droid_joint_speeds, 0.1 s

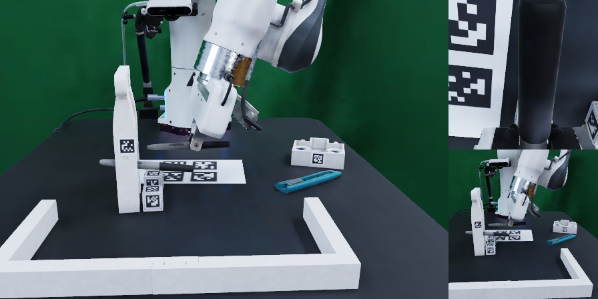R joints 84 37 -63 -155 43 161 113, 384 -8 84, 2 -35 -94, 100 7 0, 12. Camera 1059 -27 279, -95 9 -30, 10 100 1

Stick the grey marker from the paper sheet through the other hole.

[-0.05, -0.01, 0.02, -0.01, 0.00, 0.03, -0.03, 0.88]
